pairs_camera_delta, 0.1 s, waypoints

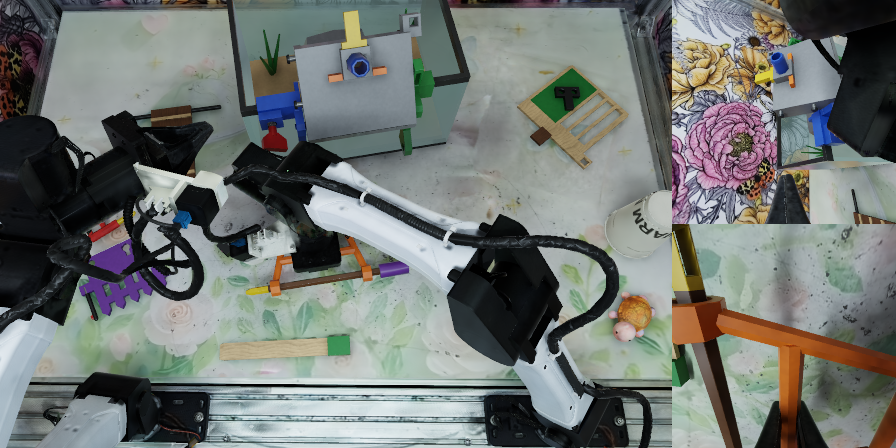R -30 46 812, 3 40 92, -16 -90 40, 12. L -154 -105 607, 69 -55 46, 6 68 73, 0. Camera 844, -2 -34 -94

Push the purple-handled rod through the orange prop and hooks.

R: position x=-1 y=+1 z=+1 rotation rx=-0.2 ry=-0.1 rz=+0.1 grip=-12 | L: position x=+0 y=+1 z=+0 rotation rx=-0.4 ry=-0.2 rz=-0.3
